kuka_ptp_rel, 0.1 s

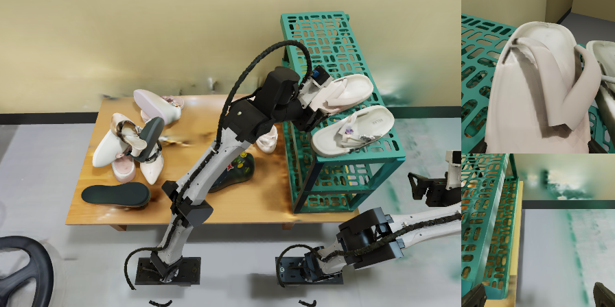R joints -80 92 98 -81 -55 -72, 192 -510 304, 84 0 -55, 0 -100 1, 93. L joints -48 123 152 -54 14 4, 347 -214 412, 41 -82 -40, -89 -46 4, 68. Camera -118 0 981, 50 2 -87, 0 -100 -2

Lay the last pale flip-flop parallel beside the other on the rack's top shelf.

R: GRIP(93.2)
L: PTP_REL {A1 0.04, A2 -0.52, A3 -1.12, A4 0.76, A5 0.13, A6 -0.24}
L: GRIP(93.2)
